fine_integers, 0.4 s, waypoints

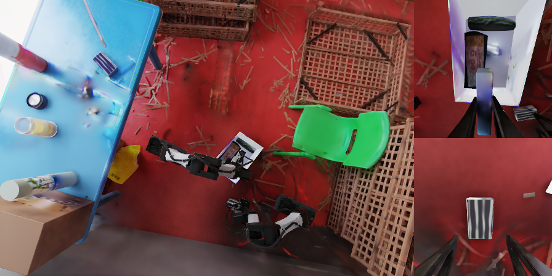R -141 -140 66, -1 22 -97, 100 7 1, 78. L 93 24 166, 19 -3 -98, -21 -98 -2, 22. Camera 91 190 1558, 6 3 -100, 41 -91 0
-14066,-13995,6562,-20232,-21794,-2375,7809,9309,2387,16618,31048,-3313,2977,2214

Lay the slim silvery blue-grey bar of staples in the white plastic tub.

-14080,-13968,6577,-20219,-21787,-2357,7792,7877,898,16256,30894,-3584,3255,0
